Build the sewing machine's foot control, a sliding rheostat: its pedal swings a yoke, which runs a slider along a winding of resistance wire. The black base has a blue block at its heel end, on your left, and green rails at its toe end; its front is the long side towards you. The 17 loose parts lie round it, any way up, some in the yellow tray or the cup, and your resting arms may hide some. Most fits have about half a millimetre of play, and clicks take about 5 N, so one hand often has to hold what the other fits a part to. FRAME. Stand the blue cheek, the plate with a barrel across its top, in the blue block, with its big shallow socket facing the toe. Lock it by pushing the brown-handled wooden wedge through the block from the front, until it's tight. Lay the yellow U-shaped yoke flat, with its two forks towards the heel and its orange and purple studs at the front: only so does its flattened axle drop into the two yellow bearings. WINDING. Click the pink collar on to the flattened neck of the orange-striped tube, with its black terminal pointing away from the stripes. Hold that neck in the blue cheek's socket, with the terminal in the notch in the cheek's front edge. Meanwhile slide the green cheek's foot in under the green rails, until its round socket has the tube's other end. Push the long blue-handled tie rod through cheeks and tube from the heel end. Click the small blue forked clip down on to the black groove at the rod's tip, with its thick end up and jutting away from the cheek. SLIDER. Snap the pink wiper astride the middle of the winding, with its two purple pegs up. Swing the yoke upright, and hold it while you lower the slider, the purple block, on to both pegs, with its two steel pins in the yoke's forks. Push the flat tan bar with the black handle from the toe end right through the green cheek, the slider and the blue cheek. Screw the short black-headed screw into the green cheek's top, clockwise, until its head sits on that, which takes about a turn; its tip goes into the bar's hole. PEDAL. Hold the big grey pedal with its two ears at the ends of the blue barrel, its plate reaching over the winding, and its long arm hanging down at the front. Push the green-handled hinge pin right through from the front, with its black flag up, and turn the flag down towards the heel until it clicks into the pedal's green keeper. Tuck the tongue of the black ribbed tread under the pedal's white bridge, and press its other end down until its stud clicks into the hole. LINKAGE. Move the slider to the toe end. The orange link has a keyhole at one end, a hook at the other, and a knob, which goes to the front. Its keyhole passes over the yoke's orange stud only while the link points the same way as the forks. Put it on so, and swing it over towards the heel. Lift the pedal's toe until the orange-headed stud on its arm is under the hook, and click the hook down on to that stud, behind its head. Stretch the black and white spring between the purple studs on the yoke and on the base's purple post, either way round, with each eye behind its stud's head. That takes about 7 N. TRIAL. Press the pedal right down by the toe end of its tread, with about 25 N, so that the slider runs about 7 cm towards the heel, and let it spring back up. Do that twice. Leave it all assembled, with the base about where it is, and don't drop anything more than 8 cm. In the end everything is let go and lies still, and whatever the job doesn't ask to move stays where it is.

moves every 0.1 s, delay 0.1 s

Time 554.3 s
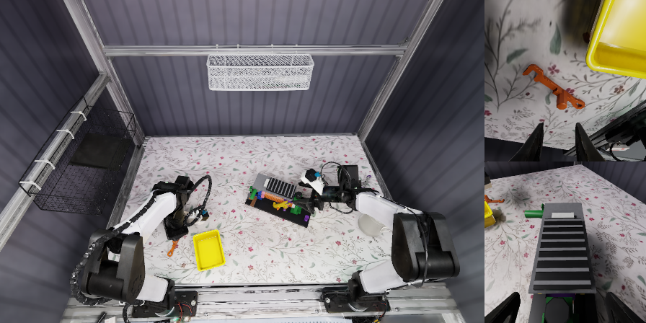C551 R552689360419548533539502592087 L440703324479597491543500410033

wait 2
L499510502501500499500
L498518504503501499500
L498524505503501499500
L498524506504501499500
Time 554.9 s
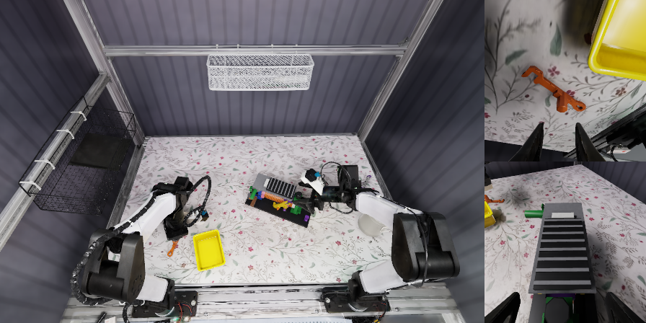C551 R552689360419548533539502592087 L440705324480597491543500410033

L499519505503501499500
L498516503
L498514500501500500500
L498513498
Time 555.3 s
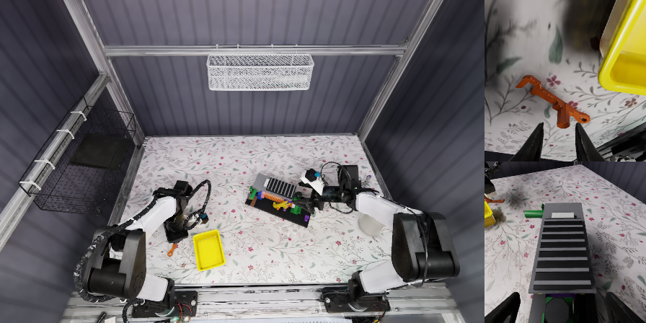C551 R552689360419548533539502592087 L439710324480598492542501409033

L498512497499500501500
L497512496
L497511497499499501500
L497509497
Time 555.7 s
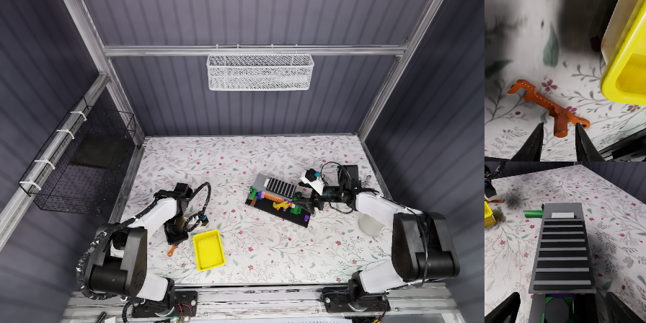C551 R552689360419548533539502592087 L439712323480598491542500409033

L498506499
L498505499
L498505499
L498505499
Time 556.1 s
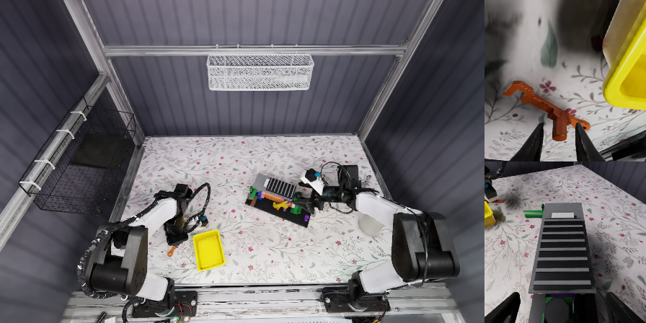C551 R552689360419548533539502592087 L439713323480598490543500410033

L499504499
L499502500
hold
hold
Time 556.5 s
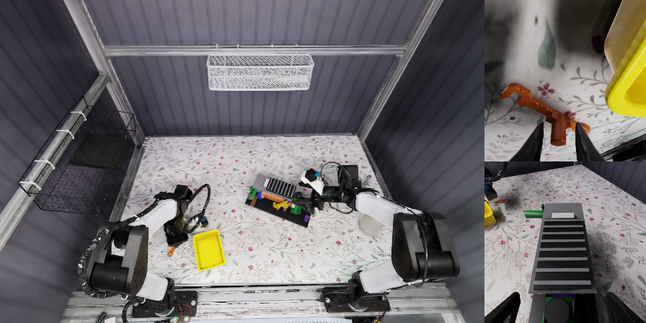C551 R552689360419548533539502592087 L439714323480598490543500410033

hold
hold
R492502506501500500500 L499499496498500500467
R485504511502501500500 L499499492497500500467
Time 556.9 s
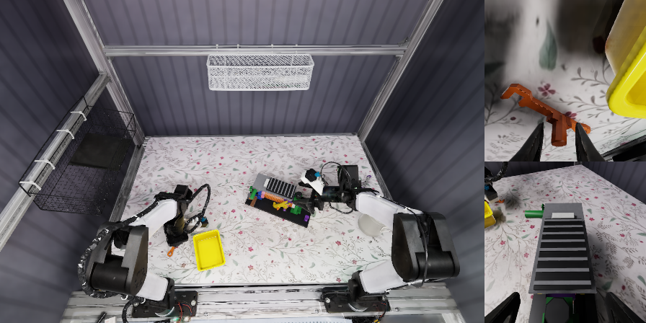C551 R552689360419548533539502592087 L439714323480598491543500410023

R482507511501501500500 L499484492497500502486
R486512511500502499500 L499469492497499503487
R493513509499503498500 L499464493498499503487
R499511508499503498500 L508460505507502506487
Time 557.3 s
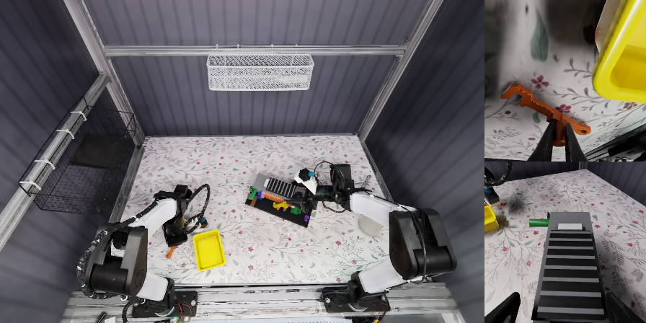C551 R546689361417546531536502593087 L438711321479597488544498410013

R502510507500503498500 L518462510513505508490
R503510507500503497500 L518470510512505508490
R503510506499503497500 L520470513515504508490
R503510505499503497500 L522470516518504509490
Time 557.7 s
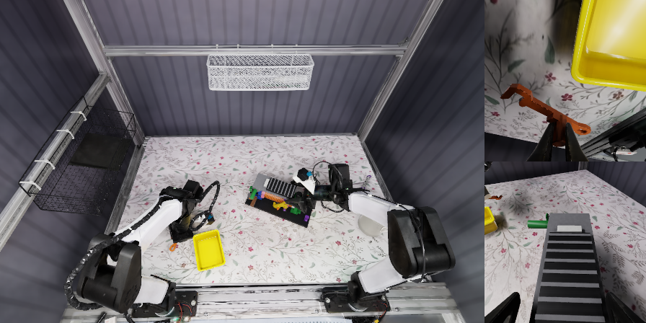C551 R545689362417546531536502593087 L444703324473596499536509407013

R503510505499503498500 L520473515516504508490
R503508505499502498500 L523470517519505506490
R502505503 L525468518521505506490
R501503501 L523470516519504505490
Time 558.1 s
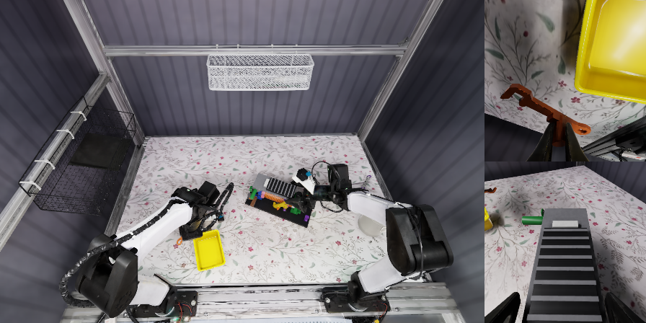C551 R545691363418548532538502593087 L452697327467593515527524407013

R501500501501500500460 L526467517521505503490
R500500500501500500460 L526466519522505502490
R500500500500500500460 L524468518521504502490
R502500496496500495460 L529466519522505500490
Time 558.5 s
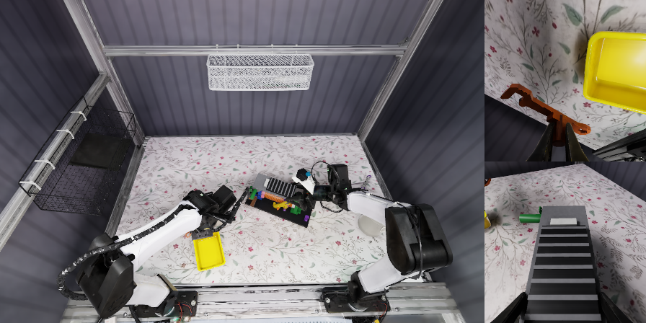C551 R546692363419548533538502592072 L461691330466588532517539410014

R504500493492501489460 L531465521524505498490
R504501491490501487490 L530468520522505498490
R505497490488501482490 L533467521523505496490
R505495490487501479490 L535465522524505495490
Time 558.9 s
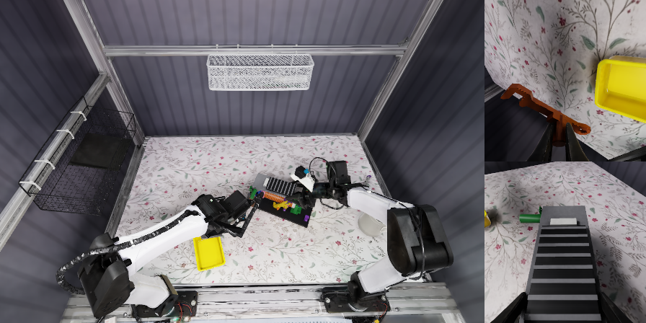C551 R545690363422554531538503592072 L470685333469581549509554416014

R505496489487502479490 L534466521523504494490
R505495489487502478490 L536464521523504492490
R504494489487502478490 L539463522524504490490
R505495490488502479490 L537464521523504489490
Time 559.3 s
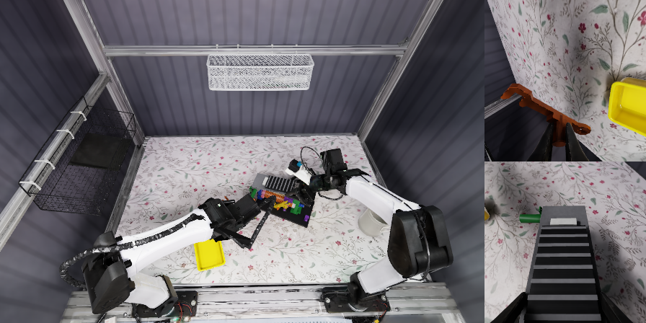C551 R544684364432568527539503592072 L479679337475573563504566425014

R500491496490501482490 L542465520524506487490
R495485501493500484490 L545465520525507486490
R496487502495500488490 L539470516522506488490
R499493500497500492490 L540478513522507487490
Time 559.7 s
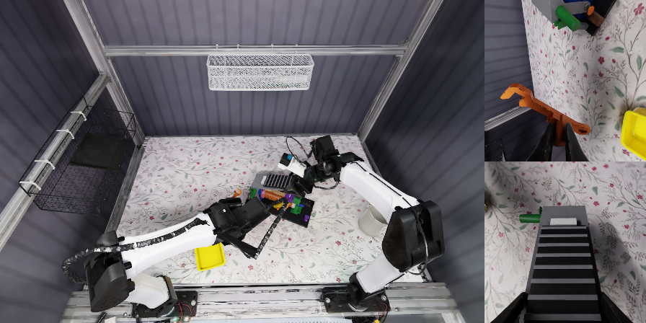C551 R542679365444580522539502592072 L490673340487563577506578438014

R500497499498500497490 L543485511524508487490
R501498499 L536486509520506489490
L539487508521506487490
L543488507523506485490
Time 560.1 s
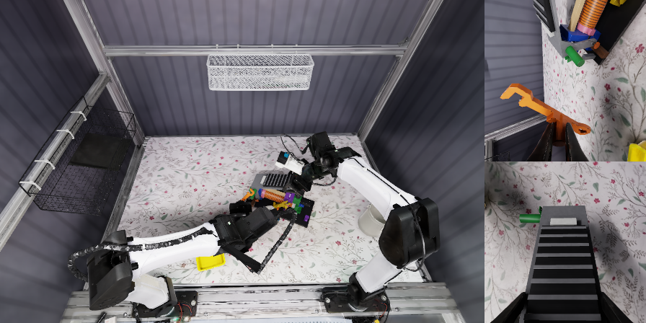C551 R542678365447582520539502592072 L500674342499551586506586449014

L538492504521505486490
L540495502522505486490
L541493502523504483490
L541493501523504482490
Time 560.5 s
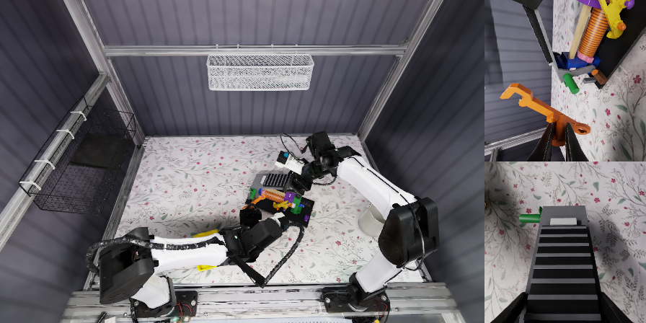C551 R542678365448583520539502592072 L510680341508538592506592462014

L541496499522503482490
L540494499522502481490
L540495497521502481490
L528488497517501482490
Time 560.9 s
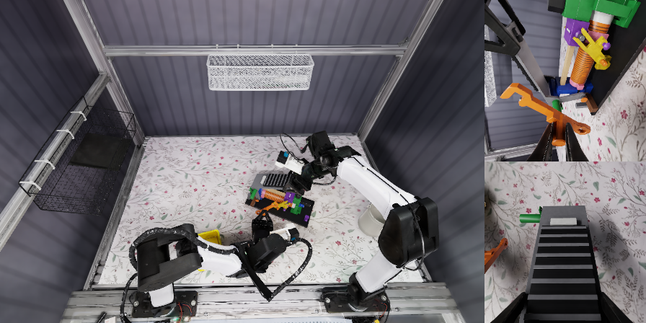C551 R542678365448583520539502592072 L522690340516523596507597476014

L525488498514500484490
L524488499512500484490
L526497499511500487490
L526499498509501489490
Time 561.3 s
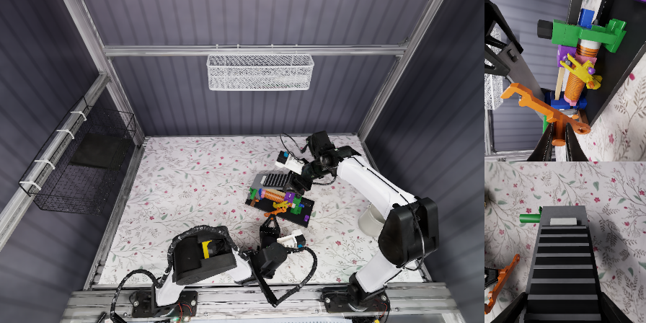C551 R542678365448583520539502592072 L529696340520512597510598486014

L521491498508500488490
L517485503506499488490
L514484507505499489490
L512487509503499491490
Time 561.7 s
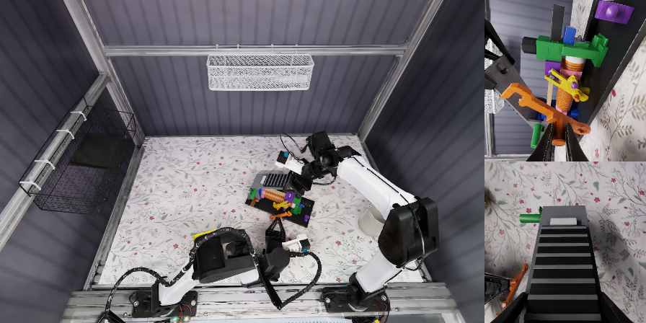C551 R542678365448583520539502592072 L534700340521507597511599490014

L511490509503499493490
L510492509502500494490
L510493509502500494490
L510493508502500495490
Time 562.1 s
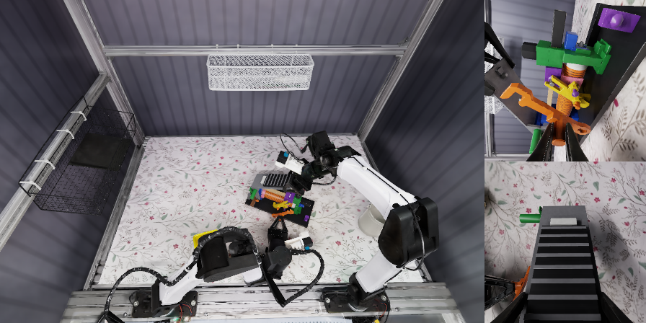C551 R542678365448583520539502592072 L536700342520506598513599491014

L511494508502501495490
L511493506502501495490
L509492505502501495490
L508490503502501495490
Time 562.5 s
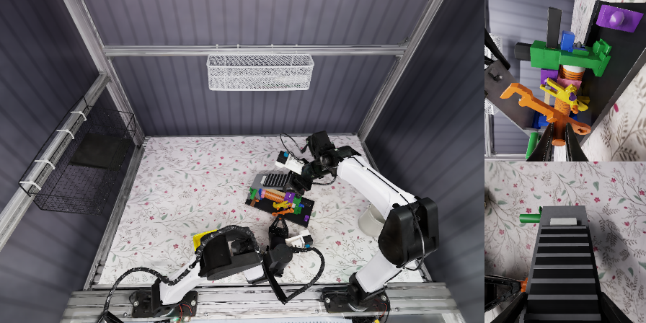C551 R542678365448583520539502592072 L537702343520506598512599491014

L508490502502501494490
L507490502501501494490
L507490502501501494490
L506491502501501495490
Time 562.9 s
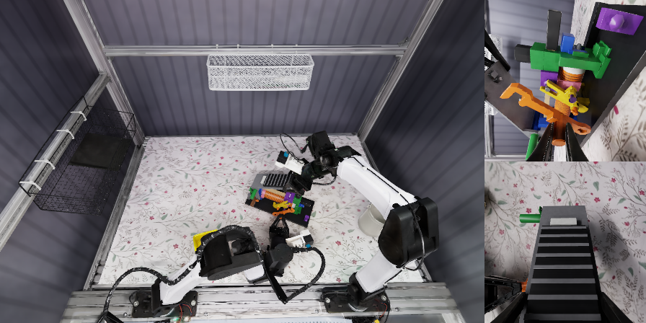C551 R542678365448583520539502592072 L538701344520506598512599491014

L504492501501500495490
L502494501501500496490
L501496500501500497490
L500498500
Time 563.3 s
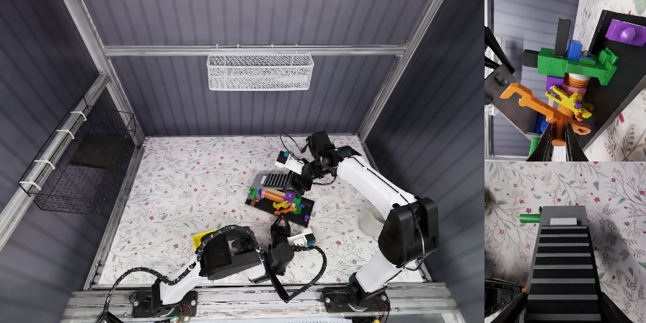C551 R542678365448583520539502592072 L539700344521504598516598492014

hold
hold
hold
hold
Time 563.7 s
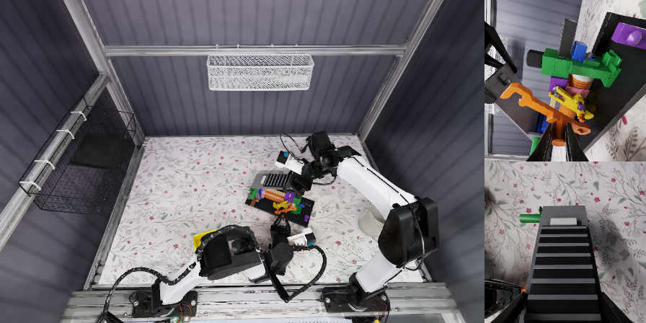C551 R542678365448583520539502592072 L539699344521504598517598493014

hold
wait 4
L500500503
L500500506
L500500507499500500490
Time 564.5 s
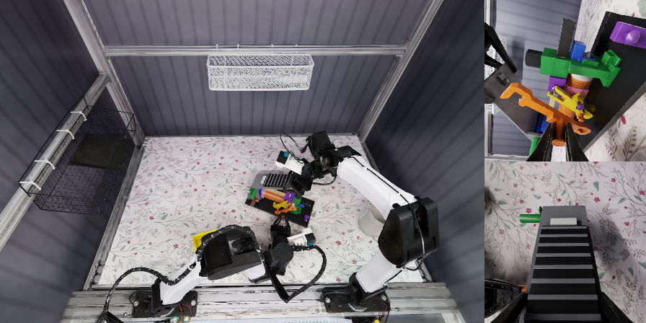C551 R542678365448583520539502592072 L539699344520504598517598493014

L501500505
L502501502
L502501500
L502501499
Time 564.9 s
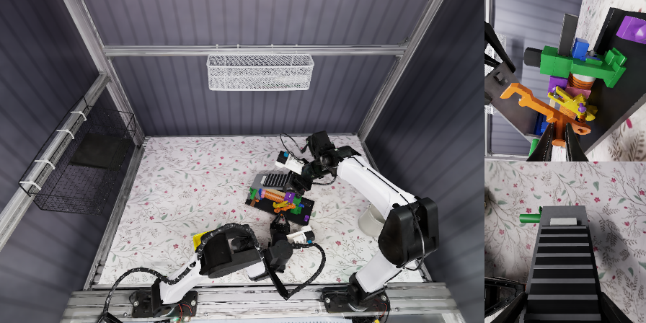C551 R542678365448583520539502592072 L539699346520504598518598493014

hold
hold
hold
hold
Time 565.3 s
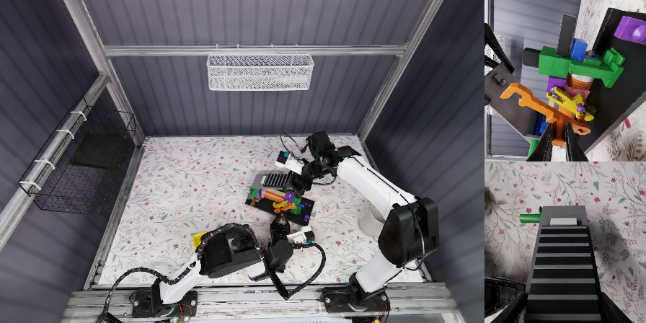C551 R542678365448583520539502592072 L539699346520504598517598492014

hold
L500498500
L500498500
L500497500
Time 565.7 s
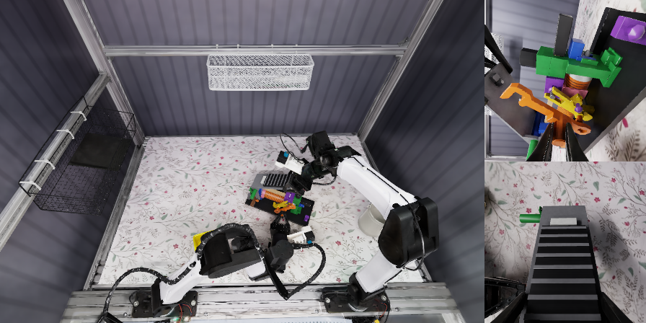C551 R542678365448583520539502592072 L539700346520505598517598492014

L501497500
L501497499
L501497500
L500497500
L500498500
L500498500
L500498500
L500498500
L500498500
L500498500
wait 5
L500498501
L501498502
L501498502
hold
hold
hold
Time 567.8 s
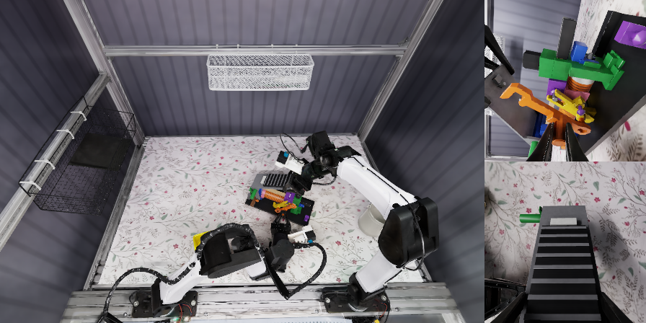C551 R542678365448583520539502592072 L539699346520505598517598492014

L500500501
L501500502
L502500504
L502500505
L502501505
L501502506
L501502505
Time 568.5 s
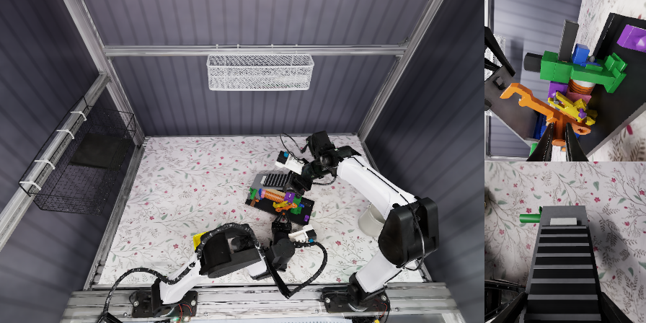C551 R542678365448583520539502592072 L540699347520504598518598492014

L501502505
L501502505
L501502505
L501502505
L501502505
L501502505
L501502505
L501502505
L501502505
L501502505
L501502505
L501502505
L501501502
L501500498
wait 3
L499501500
L497501501
L496502502
L496503502500500501490
L496503502
L496503502
L496503502
L496503502
L497503503
L498503504
L499502506
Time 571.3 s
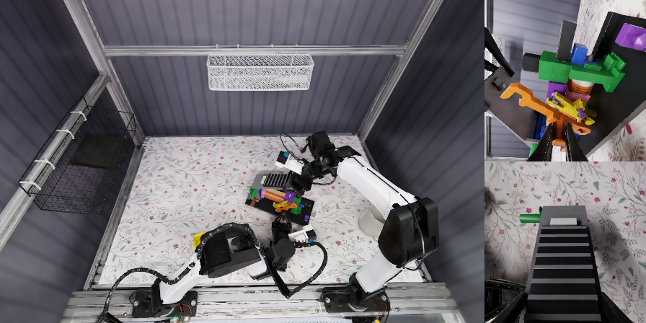C551 R542678365448583520539502592072 L540699347521505598517598492013

L499501507
L500501507
L499501507
L499501507
L499501507
L499501507
L499501507
L499501507
L499501507
L499501507
L499501507
L499501507
L499501507
L499501507
L499501504
L498501501
L498501501
L498501501
L498501501
L498501501
L498500501
hold
L500500497
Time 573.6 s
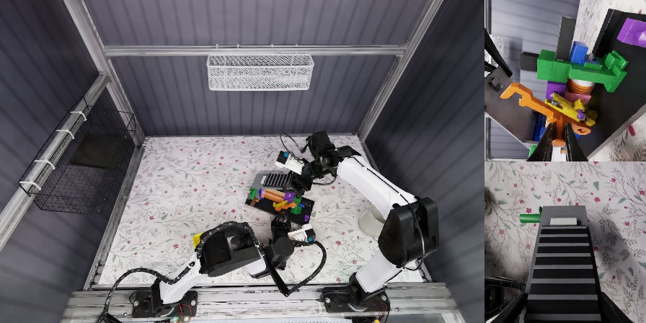C551 R542678365448583520539502592072 L540699348521505598516598491014

L500500497
L500500497
L500500497
L499500498
L498500499
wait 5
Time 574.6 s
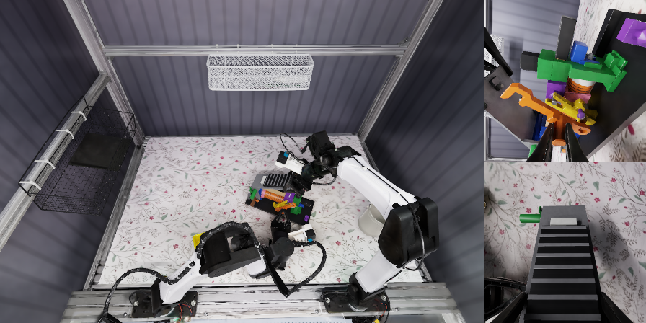C551 R542678365448583520539502592072 L540699347521505598516598492014

hold
L500500503499501498490
L501499505499501497490
L503498507499501497490
L505497508500502497490
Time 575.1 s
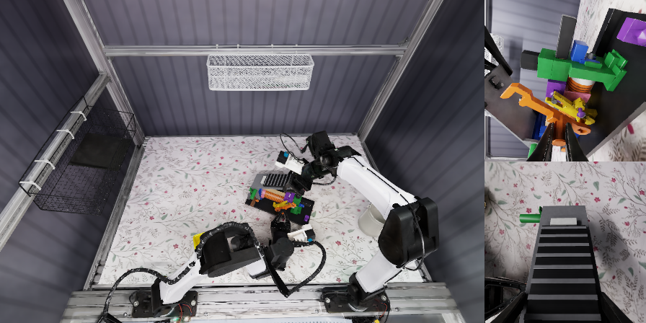C551 R542678365448583520539502592072 L539699347521505598517598491014

L505497507
L505497507
L505497507
L505498507
L505497507
L504498506
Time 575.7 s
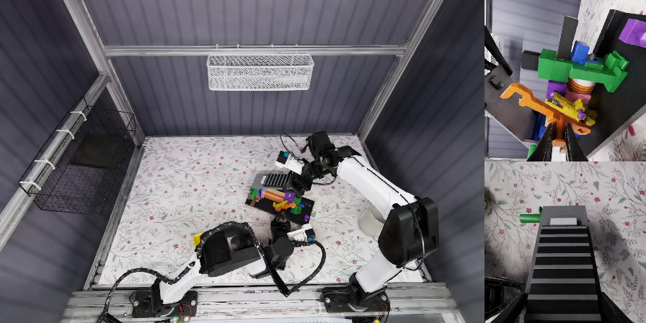C551 R542678365448583520539502592072 L540699348521505598518598491014

L503499503
L503499501
L502499501
L502499500
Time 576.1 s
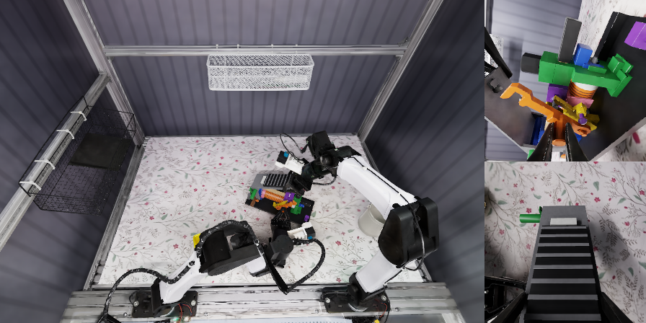C551 R542678365448583520539502592072 L540699349522505597519598491014

hold
hold
L500499501496500492490
L498499502493500484490
L496498503490501478490
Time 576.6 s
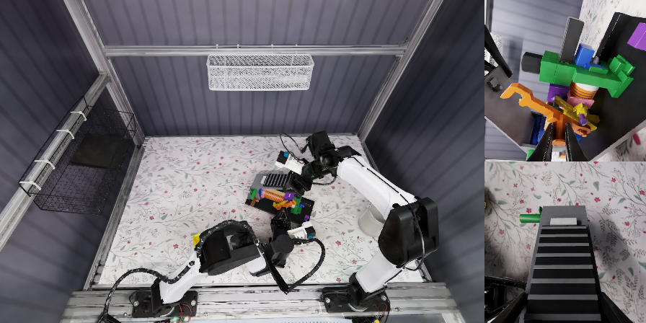C551 R542678365448583520539502592072 L540699349521505598522597490013

L494496503489502475490
L493496503488504472490
L493497503488505471490
L495497502491505478490
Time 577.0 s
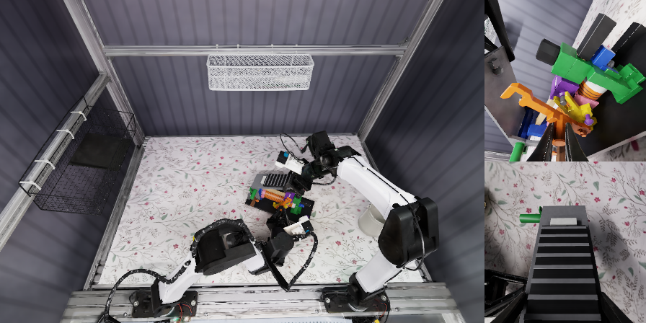C551 R542678365448583520539502592072 L538698350521508597544588483013

L495497502493504482490
L495497503493504485490
L493497503493504485490
L494497503494504487490
